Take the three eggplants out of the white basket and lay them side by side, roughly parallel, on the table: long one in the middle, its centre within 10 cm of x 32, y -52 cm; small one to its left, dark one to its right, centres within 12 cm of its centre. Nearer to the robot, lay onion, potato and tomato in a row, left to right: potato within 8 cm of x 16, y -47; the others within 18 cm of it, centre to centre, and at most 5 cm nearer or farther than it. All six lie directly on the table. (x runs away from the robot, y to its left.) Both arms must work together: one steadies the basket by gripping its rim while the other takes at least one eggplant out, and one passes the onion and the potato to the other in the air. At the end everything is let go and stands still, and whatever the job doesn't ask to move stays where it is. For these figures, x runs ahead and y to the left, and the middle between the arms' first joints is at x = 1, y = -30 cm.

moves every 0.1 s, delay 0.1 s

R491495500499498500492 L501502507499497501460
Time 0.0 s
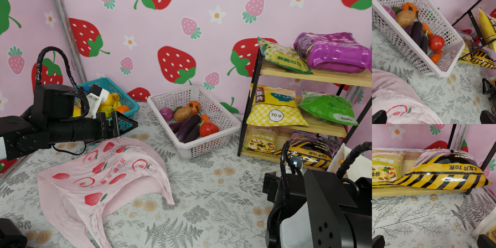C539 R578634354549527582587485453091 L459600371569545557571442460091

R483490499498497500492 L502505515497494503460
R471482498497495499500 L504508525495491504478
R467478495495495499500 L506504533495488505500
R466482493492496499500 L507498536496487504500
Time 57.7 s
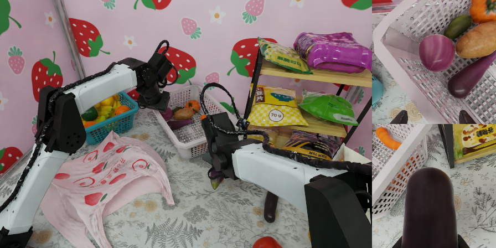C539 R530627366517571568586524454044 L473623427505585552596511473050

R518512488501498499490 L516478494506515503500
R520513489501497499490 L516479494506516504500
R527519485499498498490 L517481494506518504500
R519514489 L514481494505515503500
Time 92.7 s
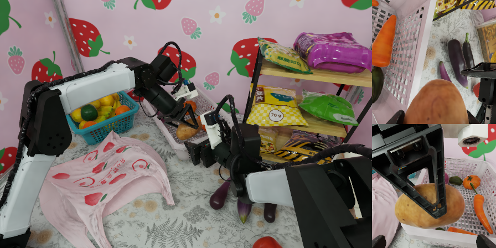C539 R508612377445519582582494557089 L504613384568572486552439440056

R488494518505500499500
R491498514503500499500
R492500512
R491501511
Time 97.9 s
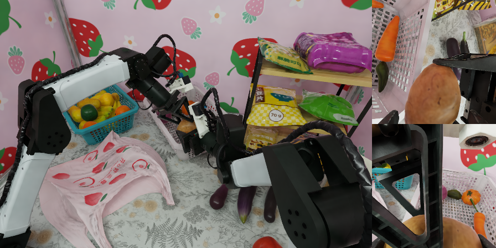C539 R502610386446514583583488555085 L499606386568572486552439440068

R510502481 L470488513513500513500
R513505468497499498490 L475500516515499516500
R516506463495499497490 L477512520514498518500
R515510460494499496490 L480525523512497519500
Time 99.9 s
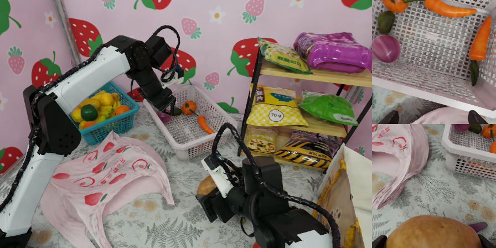C539 R515622337454556569578488562085 L482608406525591533567508426068

R515538456475501483490 L491530539519496519500
R513530464480501486490 L492527535516496517500
R513528464479501485490 L492530537518496518500
R514526465479501484490 L491529539519496519500
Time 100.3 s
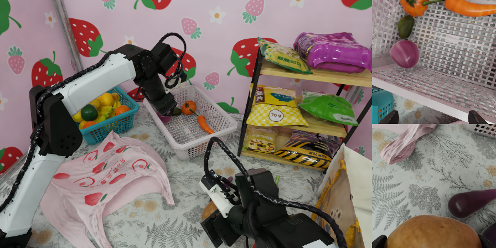C539 R518632325462573557576490564085 L480613413514588545565526428068

R511520471482501487490 L492527533516496517500
R512522476484502488490 L492523533516496516500
R511523481485503489490 L492522532516496515500
R509525482485503489490 L491523530515496515500
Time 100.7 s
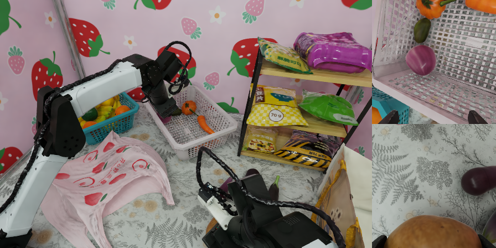C539 R520637318470583546574490567085 L479617419503583556561543433068

R509523484487503491490 L492524527513495514500
R508520488490503493490 L493521523511496512500
R508518491493503495490 L494518519509496510500
R507520491493502496490 L494517515508496509500
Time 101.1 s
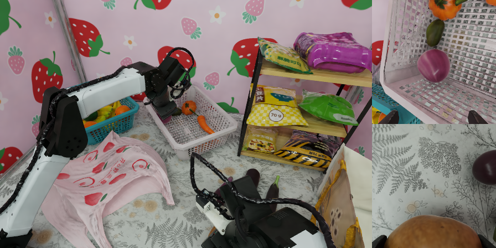C539 R521641316475588540573491567085 L478620424497577563557554438068

R506520492494502496490 L494516514507496508500
R505519493495502497490 L494518513506496508500
R504518494496502497490 L494517513506496508500
R504516494496502497490 L494518512505496507500
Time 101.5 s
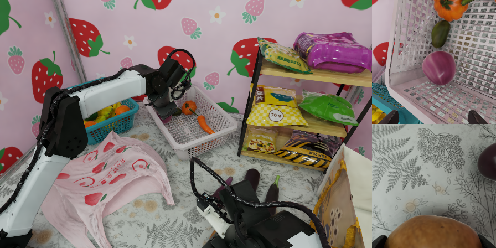C539 R521644315476589539574491567085 L477620426494574567555558440068

R504513495496501497490 L494519510504496507500
R504510495496502497490 L494520509503496507500
R504510494496501497490 L494519509503496506500
R505510493495501497490 L495519508503496506500
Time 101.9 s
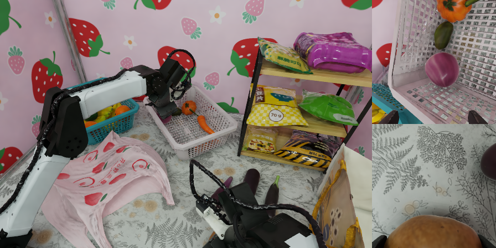C539 R521646315476589539574490567085 L477620427494573568554559441068

R505510493495501497490 L495518508503495506500
R505508494495501498490 L495516506502496505500
R504507494496501498490 L496510504502497504500
R504507494496501498490 L498499502502498501500
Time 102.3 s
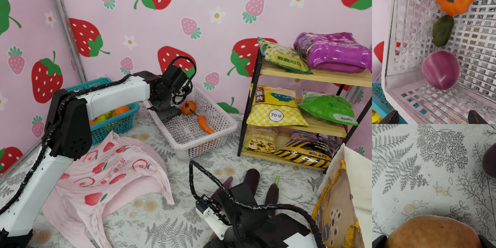C539 R521646315477589539574490567085 L477625429489572568553563443068

R503507494496501498490 L497498500
R504506494496501498490 L498499500
R504506494496501498490
R504506494496500498490
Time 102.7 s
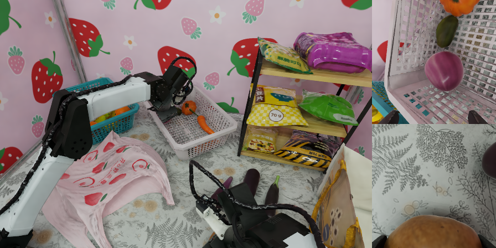C539 R521646315477589539574491566085 L476625429487571570553564444068

R504506493496500498490
R504506493496500498490
R503506493496500498490
R504506493496500498490
R502504497498500499490 L503506501499500501513
R499501500500500500490 L506512502499500501513
L505523512499500502507
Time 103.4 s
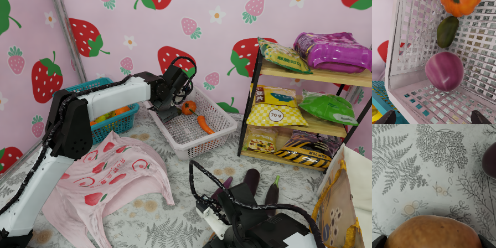C539 R521646315477589539574491566085 L476624430487571570554564445077

L501533519
L498533520
L497526521
L496513524
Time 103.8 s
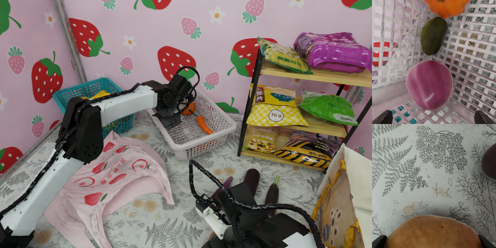C539 R521646315476589539574491566085 L478636433485572568552564443080

L497505525503501498500
R501501499 L498504521502501498500
L501505517501502498500
L503503512501503498500
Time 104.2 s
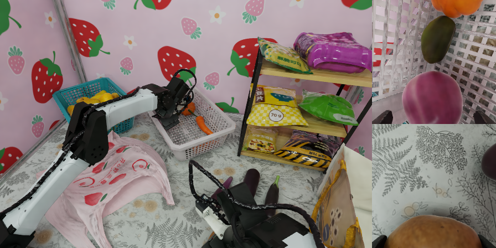C539 R521646315477589539574491566085 L476640439484571568553565445080

R501501499 L501504509500503499500
R501501499 L500504508
R501501499 L500505510
L500506512
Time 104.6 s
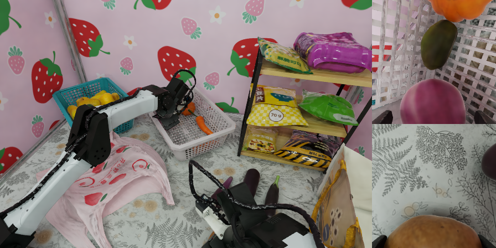C539 R521646315477589539574491566085 L476642441484571569552565445080

L501504512
L500501508
L500499505
L500498502
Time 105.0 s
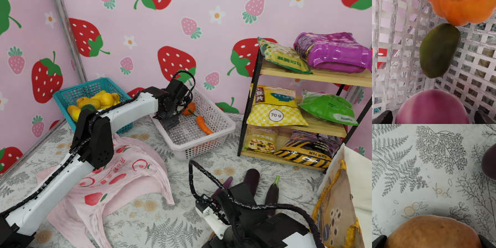C539 R521646315477589539574491566085 L476644443485571569553565445080

L501498502
L500498502
L500498502
L500498502
L500497502
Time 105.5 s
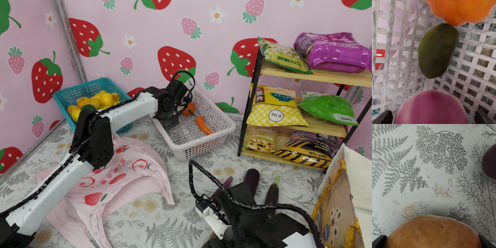C539 R521646315477589539574491566085 L476644443485571569552565444080

L500497502
L501497501
L501497501
L500497501
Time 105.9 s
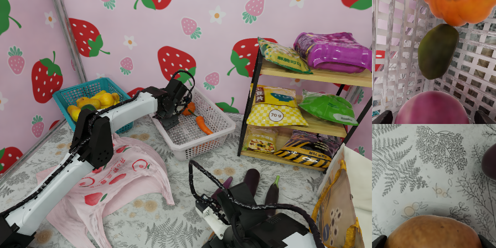C539 R521646315477589539574491566085 L476644444486571569551565444080

L500497501
L501497501
L500497501
L500498500
